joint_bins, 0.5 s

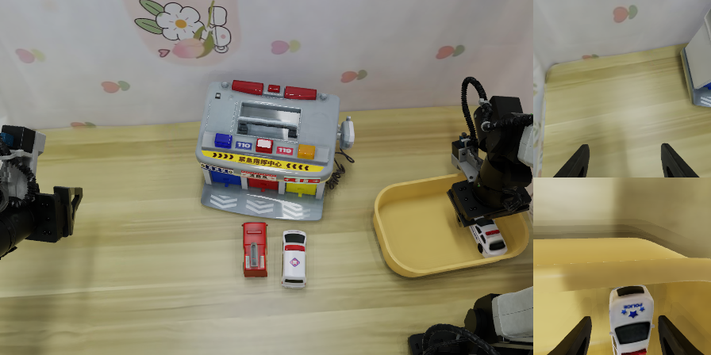R joints -13 87 45 -50 10 -17, 211 -391 36, -6 -17 -98, 7 -98 17, 60. L joints 3 53 40 -32 13 13, 284 288 180, 71 -19 -68, -26 -96 0, 63. Camera -47 25 752, 48 -7 -88, -14 -99 0

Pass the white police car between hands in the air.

126 135 122 139 128 127 163 128 128 128 128 128 128 168
